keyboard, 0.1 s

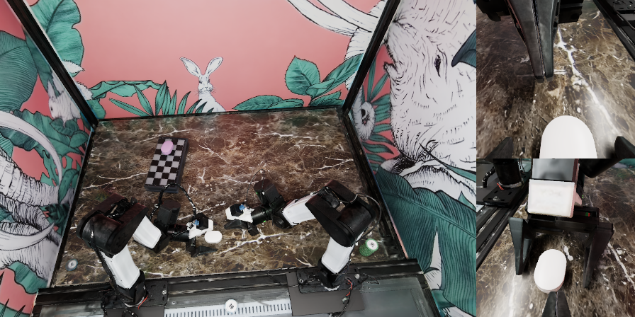R -39 922 343, -89 39 -22, -23 2 97, 0. L -93 971 327, 90 43 4, 5 -1 -100, 89. Camera 986, -1 83 56, 100 1 0

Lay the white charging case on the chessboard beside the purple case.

R> f1 s1 L> x4
